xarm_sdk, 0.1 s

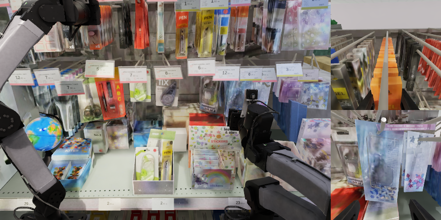R 254 -308 277, 98 -17 10, -17 -99 -1, 70. L 294 203 599, 100 0 -1, 0 -100 0, 34. Camera -517 -37 609, 92 1 -39, 0 -100 -1
right.set_servo_cartesian([254.3, -308.4, 277.3, -6.0, -84.1, 176.3])
right.set_gripper_position(644)
left.set_servo_cartesian([294.2, 202.7, 598.7, 161.6, -89.6, 18.6])
left.set_gripper_position(318)

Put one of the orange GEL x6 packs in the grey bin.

right.set_servo_cartesian([254.1, -308.5, 277.7, -5.9, -84.1, 176.2])
right.set_gripper_position(643)
left.set_servo_cartesian([279.2, 204.6, 601.0, 203.7, -89.0, -23.3])
left.set_gripper_position(0)
